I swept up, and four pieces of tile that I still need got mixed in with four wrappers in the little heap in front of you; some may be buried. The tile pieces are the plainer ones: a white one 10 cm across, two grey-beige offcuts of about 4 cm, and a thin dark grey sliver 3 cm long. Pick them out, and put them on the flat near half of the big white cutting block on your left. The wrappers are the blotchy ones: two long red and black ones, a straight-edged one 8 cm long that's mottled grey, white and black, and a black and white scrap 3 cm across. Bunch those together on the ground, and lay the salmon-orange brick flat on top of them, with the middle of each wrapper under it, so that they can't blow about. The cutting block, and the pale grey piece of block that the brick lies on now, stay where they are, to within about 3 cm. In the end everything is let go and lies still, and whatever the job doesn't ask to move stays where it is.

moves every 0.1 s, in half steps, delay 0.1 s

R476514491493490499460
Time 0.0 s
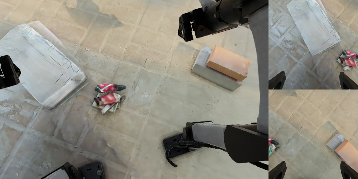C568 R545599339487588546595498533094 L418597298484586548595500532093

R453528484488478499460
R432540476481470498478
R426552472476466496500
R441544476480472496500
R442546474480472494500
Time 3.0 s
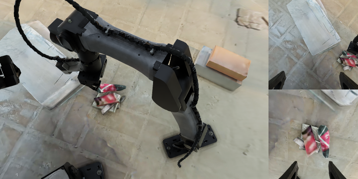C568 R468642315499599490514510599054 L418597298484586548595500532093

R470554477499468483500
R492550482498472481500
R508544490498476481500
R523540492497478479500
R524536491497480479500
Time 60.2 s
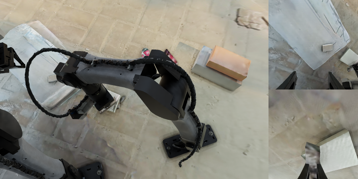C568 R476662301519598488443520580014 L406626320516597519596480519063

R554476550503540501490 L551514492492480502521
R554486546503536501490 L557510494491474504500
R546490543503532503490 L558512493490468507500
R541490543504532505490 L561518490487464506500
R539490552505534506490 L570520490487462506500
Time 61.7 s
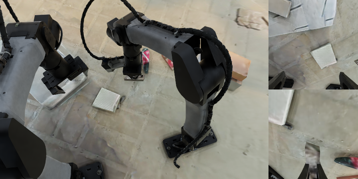C568 R503659330506599485509515598014 L452641313514599500575489565093

R538490555511536504490 L575524486487460500500
R540490559512536503490 L573532486486458498500
R542490562512538503490 L572542485485456496500
R536490560512536503490 L562544487484458494500
R540490569514540502490 L548558489483458492500
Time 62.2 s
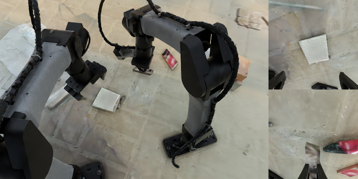C568 R512659339502599486532512594014 L467647310516599496561493579093

R546492578514544502490 L534574493483456492500
R537496562512534501490 L519566494485466496500
R541502565508536498490 L516560497488476499500
R546506567507538497490 L516550501495484498500
R537508558505532498490 L511542499496490500500
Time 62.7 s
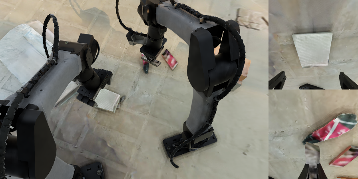C568 R520657350498600492554508584014 L473656309522597494544496589093

R550512561506538495490 L505532498494494501500
R554514565506542495490 L501520497495496502500
R543514560506534495490 L502516495493496503500
R539526552508538494490 L500514491493498503500
R532534542507542492490 L499514489490498502500
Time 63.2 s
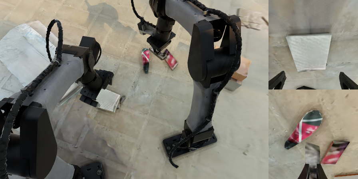C568 R528659359497600494572506569014 L474659310523597495542494591093

R524554533509546491490 L499514489490498502500
R518574525507548492490 L499514489490498502500
R516582517506536493490 L498514490491498504500
R514578520506524493490 L498514490491498504500
R513552523508514494490 L498514490491498504500
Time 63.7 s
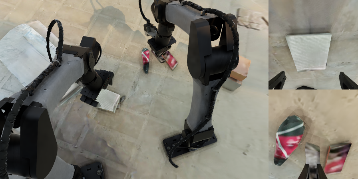C568 R530668361498600496586504552014 L474659310524597495542494591093

R513530523509508496490 L498514490493498503500
R511516519507504497517 L498514490491498504500
R512512517505504496517 L498512490493498503500
R514512511504504494514 L498510490493498503500
R514512511502504495500 L498510490495498502500
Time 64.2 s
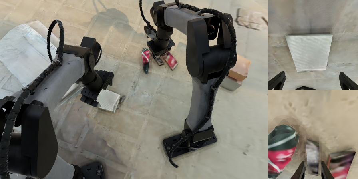C568 R530672362498600498587503549029 L474660310523597494542495591093

R514512511502502495500 L498510490495498502500
R513512509 L498510490495500502500
R513496509 L498508492495500502500
R513482509 L497508493495500502500
R513474509 L498508492495500502500
